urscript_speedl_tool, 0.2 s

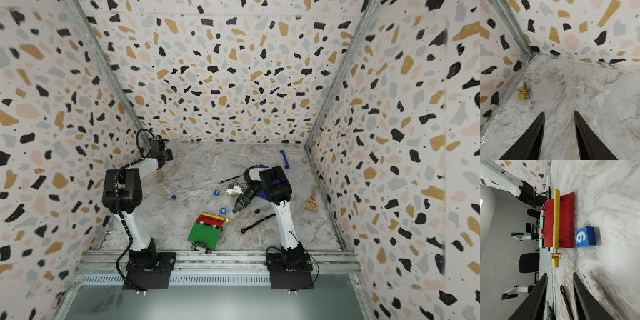R 3 824 354, -67 30 -67, 5 93 37, 36. L -422 760 679, -24 60 76, 96 3 28, 42. Camera 872, 3 76 64, 100 -4 0

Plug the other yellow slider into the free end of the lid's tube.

speedl(in_tool([0.000, 0.000, 0.000, 0.00, -0.01, -0.01]), a=5) # right
rq_move(155) # right
speedl(in_tool([-0.038, -0.111, 0.058, 0.12, -0.07, -0.10]), a=5) # left
rq_move(141) # left
